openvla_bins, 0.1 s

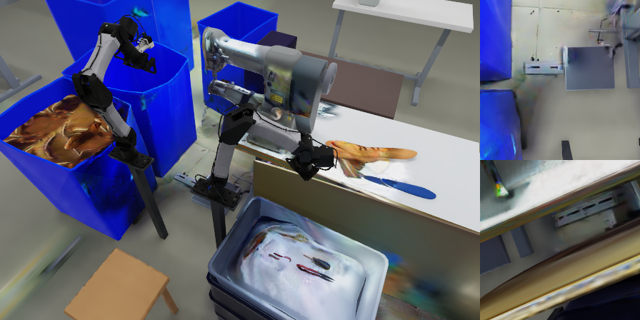R 262 46 1205, 19 26 95, 64 70 -32, 38. L -422 -411 1322, 24 28 93, 88 34 -33, 92. Camera 1021, 0 -66 -75

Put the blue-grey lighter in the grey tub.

126 120 135 127 126 120 104 128 128 128 128 128 128 255
